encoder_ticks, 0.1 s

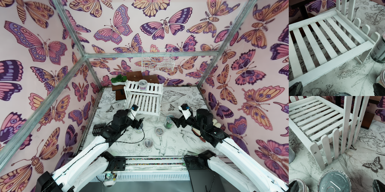R joints 21 48 33 -14 -16 -10, 265 -153 211, 69 56 -46, 64 -77 1, 92. L joints -32 54 35 -10 7 5, 268 114 207, 68 -56 -48, -64 -76 -1, 90. Camera -51 69 803, 64 0 -77, -1 -100 -1
2283,2593,2420,1892,1861,1940,92,1688,2663,2444,1937,2123,2110,90

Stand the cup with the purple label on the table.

2282,2598,2469,1774,1865,1923,92,1702,2699,2549,1811,2117,2103,91
